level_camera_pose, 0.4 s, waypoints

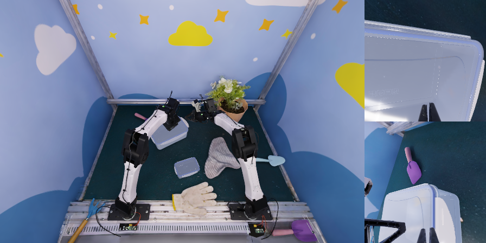R 40 757 656, -83 48 27, 55 76 35, 0. L -42 774 601, 16 92 35, 76 -34 55, 0. Camera 876, 1 77 64, 100 -1 0
R510689414417548527555576535000 L490694400516592535576466555000

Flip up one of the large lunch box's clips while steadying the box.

R510694412418551524557576532000 L487700397512596526578475558000
